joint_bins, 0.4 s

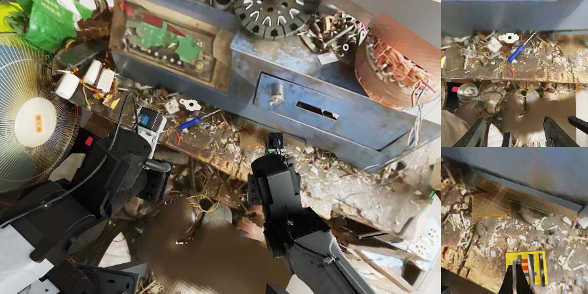R joints 29 83 29 -1 12 15, 295 -110 30, 59 8 -80, 17 -99 3, 5. L joints -29 62 42 -36 -9 -13, 259 118 138, 57 -13 -81, -23 -97 0, 63. Camera 135 -30 708, 28 5 -96, 16 -99 0

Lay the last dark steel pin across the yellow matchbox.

128 127 127 129 127 128 6 128 128 128 128 128 128 176
